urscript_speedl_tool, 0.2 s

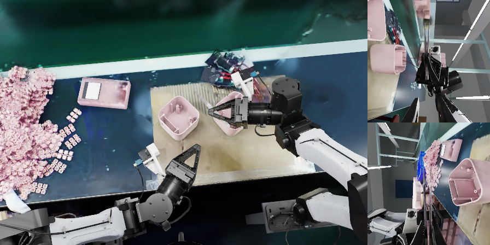R 78 778 283, -97 20 10, 21 97 11, 10. L 30 765 177, 53 7 85, 1 -100 7, 26. Camera 958, 0 95 31, 100 0 0

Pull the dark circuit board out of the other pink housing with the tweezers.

speedl(in_tool([-0.005, 0.019, -0.038, -0.37, -0.18, -0.09]), a=5) # right
rq_move(233) # right
speedl(in_tool([0.057, -0.001, -0.057, 0.28, -0.08, 0.26]), a=5) # left
rq_move(184) # left
